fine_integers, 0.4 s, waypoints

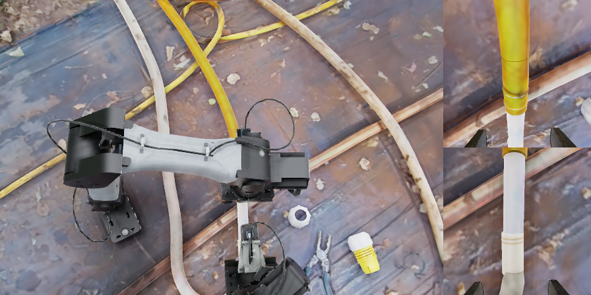R 214 -72 72, 20 45 -87, 92 -39 1, 53. L 272 57 95, 0 0 -100, 91 -41 0, 53. Camera 150 -75 1003, 13 25 -96, 89 -45 0
21353,-7249,7244,-23341,-15480,-6211,5329,27225,5728,9524,-26341,-17112,0,5315

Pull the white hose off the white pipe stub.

21970,-5106,2171,-23562,-15197,-5891,5198,27080,5995,4343,-26355,-16960,142,5188
